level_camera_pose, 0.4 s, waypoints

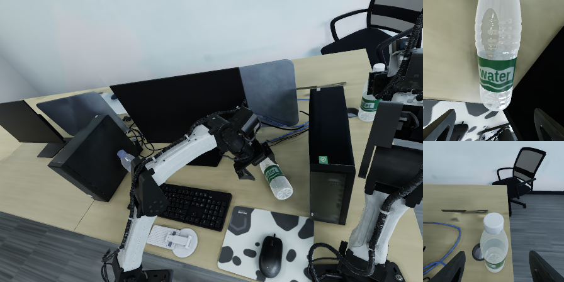R 402 484 616, 22 31 93, 97 2 -24, 73. L -22 603 448, 40 92 -6, 90 -38 23, 88. Camera 710, -23 67 71, 95 32 0
R601621404522531593597502476073 L495651362540592494590462523088

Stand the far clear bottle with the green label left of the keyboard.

R602617411522528593597501476072 L499658361540591492590463523087
